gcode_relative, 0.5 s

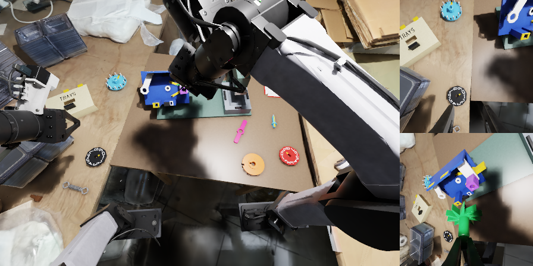R 313 22 272, 43 31 -85, -38 -79 -49, 8. L 242 317 226, 52 -8 -85, -15 -99 0, 35. Camera 32 10 599, 41 -4 -91, -6 -100 1

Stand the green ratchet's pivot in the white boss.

T1 G91 G1 X13.8 Y26.2 Z4.6 A7.8 B1.1 C-8.8 S0.0
T2 G91 G1 X0.0 Y0.0 Z0.0 A0.0 B0.0 C0.0 S35.1
